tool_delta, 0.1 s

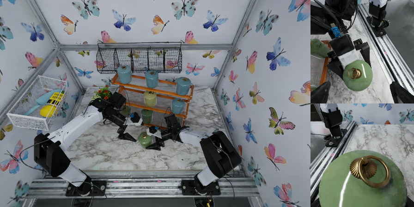R -45 750 335, -92 36 -16, -16 4 99, 75. L -88 643 338, 75 61 -25, -32 -1 -95, 89. Camera 872, 0 78 63, 100 0 0

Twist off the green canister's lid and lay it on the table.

R511493498503504498459 L482494521496499502500
